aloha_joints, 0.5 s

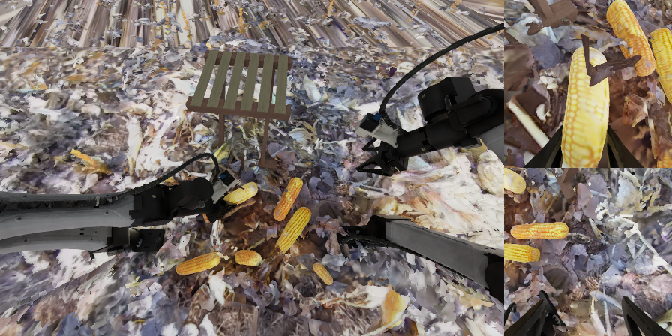R joints -2 66 68 -82 -25 -57, 195 -325 203, 16 41 -90, 85 -52 -9, 78. L joints -72 77 32 -2 -2 -22, 113 67 67, 25 -63 -73, -79 -57 22, 43. Camera -34 -1 621, 44 -1 -90, -1 -100 1
[-1.252, 1.348, 0.556, -0.028, -0.042, -0.376, 0.46, -0.040, 1.160, 1.180, -1.437, -0.436, -1.001, 0.84]

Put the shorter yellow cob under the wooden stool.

[-0.853, 1.173, 0.577, -0.270, 0.317, 0.089, 0.00, 0.059, 1.145, 1.036, -1.409, -0.565, -1.231, 0.84]
